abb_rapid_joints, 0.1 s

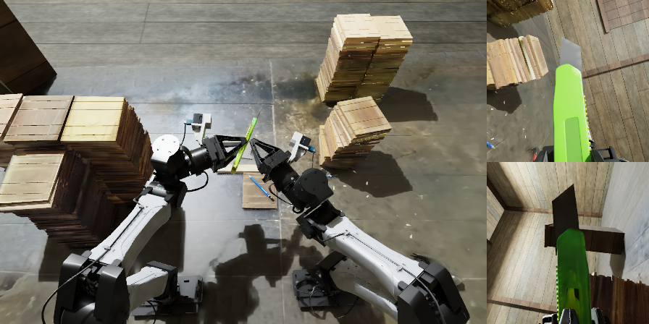R joints 33 54 25 40 -4 89, 286 -32 316, 79 59 18, 16 8 -98, 0. L joints -17 68 39 30 51 -75, 289 1 312, 36 -93 1, -26 -9 96, 33. Camera -117 9 875, 53 -2 -85, -5 -100 -1
T_ROB_R: MoveAbsJ [32.5,54.4,24.8,39.7,-4.0,88.6], vmax, fine, tool0;
T_ROB_R: g_MoveTo 0.0;
T_ROB_L: MoveAbsJ [-17.4,67.9,39.3,29.9,51.2,-75.4], vmax, fine, tool0;
T_ROB_L: g_MoveTo 32.9;

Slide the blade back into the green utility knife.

T_ROB_R: MoveAbsJ [32.4,54.1,24.7,39.3,-5.4,88.6], vmax, fine, tool0;
T_ROB_L: MoveAbsJ [-20.7,67.7,39.4,29.6,53.2,-75.5], vmax, fine, tool0;
T_ROB_L: g_MoveTo 0.0;
